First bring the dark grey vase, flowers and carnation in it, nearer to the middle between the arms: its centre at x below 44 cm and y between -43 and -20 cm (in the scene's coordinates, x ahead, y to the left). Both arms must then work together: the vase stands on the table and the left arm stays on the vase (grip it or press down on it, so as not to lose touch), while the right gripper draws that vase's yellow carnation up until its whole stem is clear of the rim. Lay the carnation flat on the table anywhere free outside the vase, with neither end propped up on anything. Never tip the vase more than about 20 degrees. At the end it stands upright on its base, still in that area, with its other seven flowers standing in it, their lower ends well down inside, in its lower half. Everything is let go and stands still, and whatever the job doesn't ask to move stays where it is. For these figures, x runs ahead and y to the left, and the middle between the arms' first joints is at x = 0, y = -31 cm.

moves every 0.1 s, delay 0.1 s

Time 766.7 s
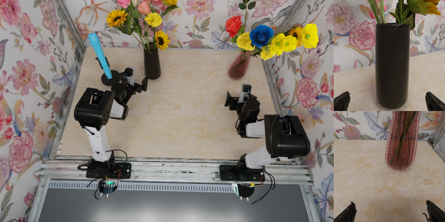C562 R590704382506529595600496495094 L465692406541498591591502459094

L502498501
L507498511
L512498520502501498500
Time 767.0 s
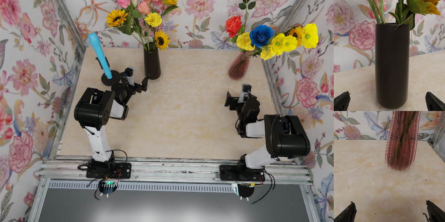C562 R590704382506529595600496495094 L465692406541498591591502459094

L517499532503501498500
L518502537
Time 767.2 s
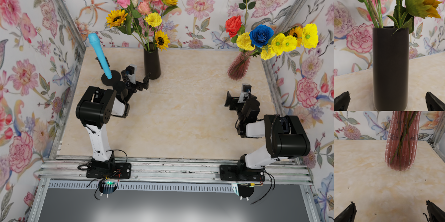C562 R590704382506529595600496495094 L468691410543496590590502457094

L513503529501499499500
L511504528
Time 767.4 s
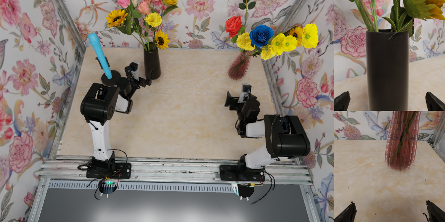C562 R590704382506529595600496495094 L472690416544493589590502456094

L509507527498497499500
L507508524497497499500
